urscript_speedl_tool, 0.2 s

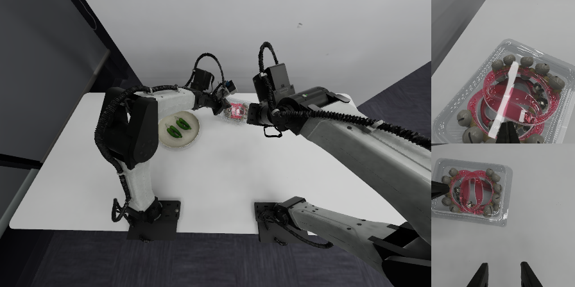R 157 387 278, 6 83 55, 99 2 -14, 30. L 61 475 405, 79 56 25, 28 3 -96, 0. Camera 568, -1 92 39, 100 1 0

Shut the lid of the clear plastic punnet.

speedl(in_tool([0.000, 0.000, 0.000, 0.00, 0.00, 0.00]), a=5) # right
rq_move(175) # right
speedl(in_tool([0.006, 0.000, -0.007, 0.01, 0.00, -0.02]), a=5) # left
rq_move(255) # left
